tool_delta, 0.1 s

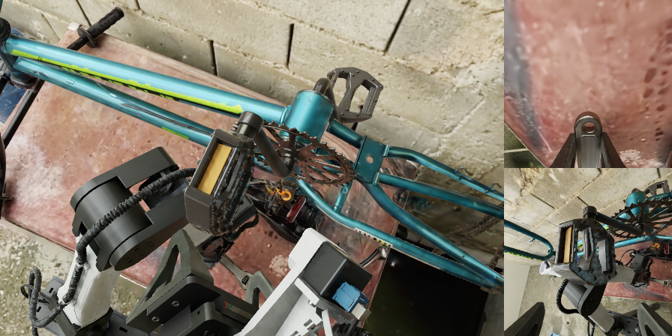R -26 409 61, -14 51 85, 69 66 -29, 85. L -80 1016 186, 2 100 2, 65 -3 76, 23. Camera 1075, 0 94 34, 100 0 0

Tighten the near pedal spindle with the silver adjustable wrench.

R500501499500500500501 L503489500505501500477
